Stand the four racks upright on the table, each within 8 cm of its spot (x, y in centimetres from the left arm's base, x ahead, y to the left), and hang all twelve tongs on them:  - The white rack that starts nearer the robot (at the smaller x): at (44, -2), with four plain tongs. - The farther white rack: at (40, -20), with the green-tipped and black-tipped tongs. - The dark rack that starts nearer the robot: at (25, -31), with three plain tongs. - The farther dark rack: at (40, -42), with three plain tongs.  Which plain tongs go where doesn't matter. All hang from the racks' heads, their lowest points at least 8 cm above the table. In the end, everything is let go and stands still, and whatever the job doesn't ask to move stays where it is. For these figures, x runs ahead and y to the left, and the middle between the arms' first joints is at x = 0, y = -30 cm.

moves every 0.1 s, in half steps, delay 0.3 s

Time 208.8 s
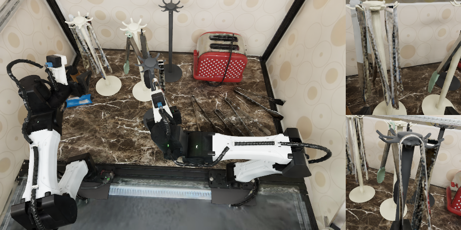C561 R490631335474508596596490527004 L420638370528513595596503472072

R502458514509506520498
R502462514511504519498
R500464513509502518498
R501466508507502516498
R505470504506500515498
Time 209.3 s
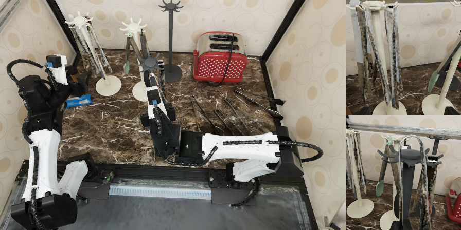C561 R487628337478500598597494522004 L420638370528513595596503472072

R507470501504500514498
R510470500504500514498
R508472499504500514498
R508474499504500514498
R507478501503500513498
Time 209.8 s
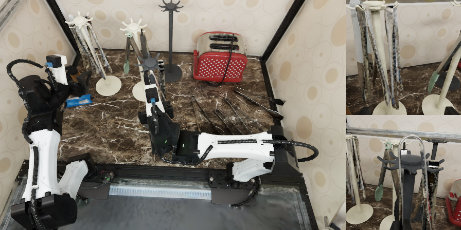C561 R486627339480497598598495520004 L420638370528513595596503472072

R507484501501500508498
R506490499
R506492499
R506492499
R504492498
